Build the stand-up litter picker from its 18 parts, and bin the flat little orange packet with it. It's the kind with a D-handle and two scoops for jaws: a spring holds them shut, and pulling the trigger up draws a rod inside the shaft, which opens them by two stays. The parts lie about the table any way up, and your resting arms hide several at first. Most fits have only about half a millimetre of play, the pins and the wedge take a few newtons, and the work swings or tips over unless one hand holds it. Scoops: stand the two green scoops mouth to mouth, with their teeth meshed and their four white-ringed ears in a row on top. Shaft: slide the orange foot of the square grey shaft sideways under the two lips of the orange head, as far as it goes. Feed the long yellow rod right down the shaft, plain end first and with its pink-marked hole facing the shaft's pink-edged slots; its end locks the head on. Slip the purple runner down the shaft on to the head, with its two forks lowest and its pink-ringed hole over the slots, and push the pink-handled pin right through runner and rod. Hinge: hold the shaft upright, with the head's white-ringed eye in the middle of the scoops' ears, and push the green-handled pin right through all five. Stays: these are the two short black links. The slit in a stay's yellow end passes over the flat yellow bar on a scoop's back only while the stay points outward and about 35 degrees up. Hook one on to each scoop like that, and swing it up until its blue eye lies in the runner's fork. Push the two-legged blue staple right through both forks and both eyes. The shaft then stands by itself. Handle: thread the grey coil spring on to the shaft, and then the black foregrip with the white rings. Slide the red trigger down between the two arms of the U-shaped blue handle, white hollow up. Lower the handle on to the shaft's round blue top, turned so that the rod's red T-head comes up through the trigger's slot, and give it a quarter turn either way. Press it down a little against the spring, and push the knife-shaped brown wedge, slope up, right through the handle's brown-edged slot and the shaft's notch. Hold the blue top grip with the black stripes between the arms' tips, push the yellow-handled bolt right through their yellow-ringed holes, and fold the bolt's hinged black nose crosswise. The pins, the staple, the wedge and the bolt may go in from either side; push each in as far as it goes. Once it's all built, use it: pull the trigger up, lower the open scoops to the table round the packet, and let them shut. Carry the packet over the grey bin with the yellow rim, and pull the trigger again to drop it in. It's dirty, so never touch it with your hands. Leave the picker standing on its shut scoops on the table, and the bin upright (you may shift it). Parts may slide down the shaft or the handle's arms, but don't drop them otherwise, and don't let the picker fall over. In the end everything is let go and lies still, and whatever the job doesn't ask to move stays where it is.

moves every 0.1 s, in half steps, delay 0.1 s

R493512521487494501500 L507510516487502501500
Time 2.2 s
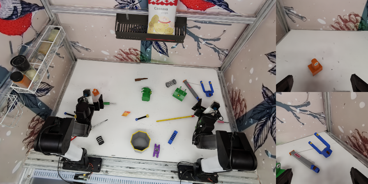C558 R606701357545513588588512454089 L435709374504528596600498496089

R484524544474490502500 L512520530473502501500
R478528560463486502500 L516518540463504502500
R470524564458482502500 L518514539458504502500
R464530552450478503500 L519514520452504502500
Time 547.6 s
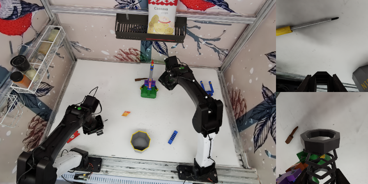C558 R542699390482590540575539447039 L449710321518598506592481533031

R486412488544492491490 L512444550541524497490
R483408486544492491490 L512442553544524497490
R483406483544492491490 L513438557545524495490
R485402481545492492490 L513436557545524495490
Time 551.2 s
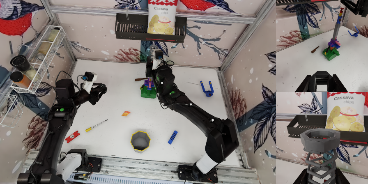C558 R521646394482503598598500518039 L460662360567533566572492431031

R504526507506504503490 L503450506523504500490
R504520507506504503490 L501466504517502500490
R506512506507504504490 L500480503510500499490
R507506504507504504490 L499488501
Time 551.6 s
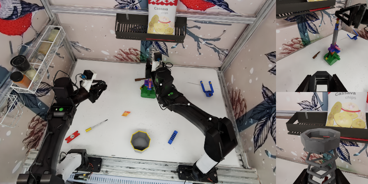C558 R520649394482503598598499518039 L461657361569527567570499429031

R507506504507504504490 L497494500
R507508504504504504490
R507510504504504504490
R506508503
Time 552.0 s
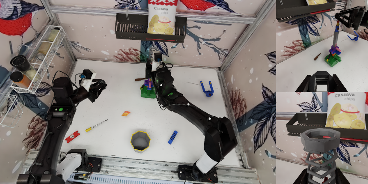C558 R521649394483502598599500517039 L460656361569526568570500429031

R503504503
L501504499
R501494499 L500504500
L500504500
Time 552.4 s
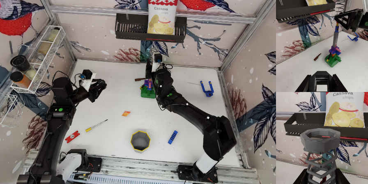C558 R521650395484500599599500516039 L460655361569526568570500429031

L500504500
L500504500
L500504500
L500504500
R500504506501498499490 L500504500
R500508511 L500504500
R500514511
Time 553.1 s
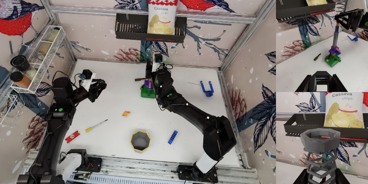C558 R522650395485500599599501515039 L460655361569526568570500429031

R497522508
R496526504
R493526501
R494532503
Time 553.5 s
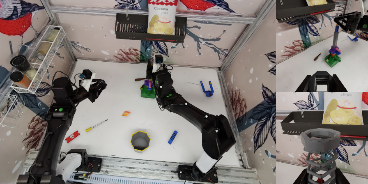C558 R522653396485500599599500515039 L460655361569526568570500429031

R493538504
R493542504
R494538503
R494528503504496499490
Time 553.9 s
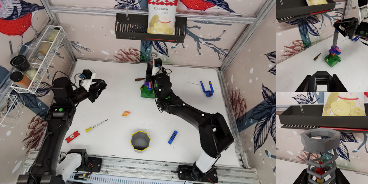C558 R522661396485501599599500515039 L460656361569526568570499429031

R494514503506496500490
R493508501506496500490
R493510501504496499490
R493514501
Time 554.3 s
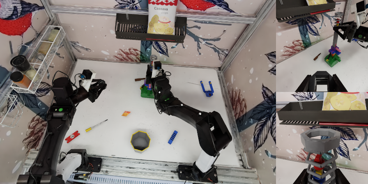C558 R523663396486500599599500514039 L460656361569526568570499429031

R493520501
R493522501
R493514501
R493506501
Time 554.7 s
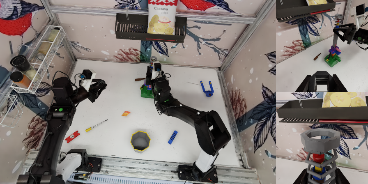C558 R523666396486500599599500514039 L460656361569526568570499429031

R493500501
R493500501
R493502501
R493504501
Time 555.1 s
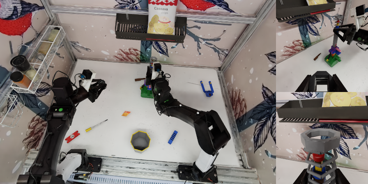C558 R523666396485499599599500515039 L460656361569526568570499429031

R494504503
R496504501
R497502503
hold
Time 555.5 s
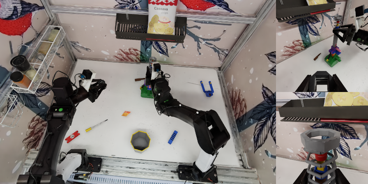C558 R522666396484499599599499516039 L460656361569526568570499429031

hold
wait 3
R500498500501500501516
R500498500501500501516
R500498500501500501515
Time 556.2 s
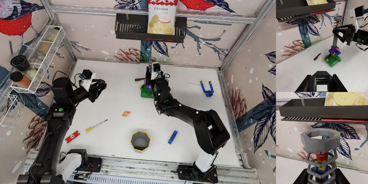C558 R522666396484499599599499516053 L460656361569526568570499429031

hold
hold
hold
hold
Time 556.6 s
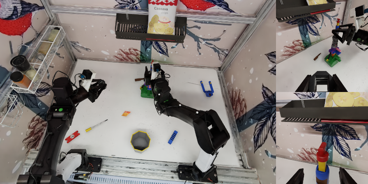C558 R522666396484499599599499516054 L460656361569526568570499429031

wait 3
R503486477 L524494513500494500490
R508470456 L548488526500486500490
R524462435497496500500 L569480540500480500490
R541444422499490501500 L565464554504470499490
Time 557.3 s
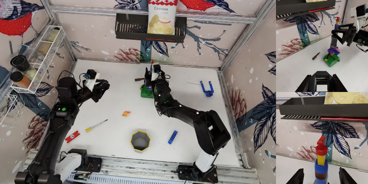C558 R523667393483501599599498517054 L468659362568530567571497429031

R538444430501488501500 L543450556509466497490
R545464437497482500500 L536438557513464496490
R553490443493476496500 L536436557513464493490
R563508439489472494500 L548436556513466493490
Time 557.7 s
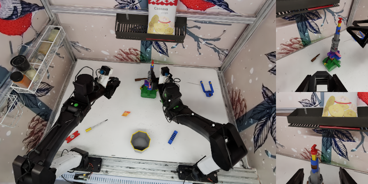C558 R531659383477499597597499523054 L478657368559532574578498438031

R542504451492476497500 L532444544513472493490
R532498447493472496500 L533444546513470493490
R534502446492470497500 L539440549511468492490
R545508434489466494500 L557434556511466492490
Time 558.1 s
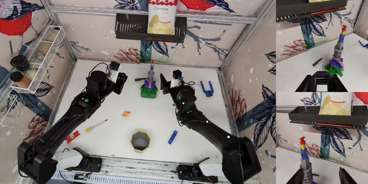C558 R541659377467502594594498533054 L486655374550532580585500447031

R534502448492474497500 L540444542511472492490
R522502448493472496500 L535448542510470493490
R519512445490470496500 L539448543509468492490
R534518437489468494500 L558442552509466492490
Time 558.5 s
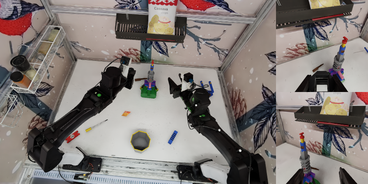C558 R549658371458504591591498542054 L496651380541530586590500457031

R526512450492476494500 L543456536507474493490
R518508447492472494500 L536466535504472496490
R518514444489470494500 L536466538501470496490
R529516441489470494500 L547458543503470494490
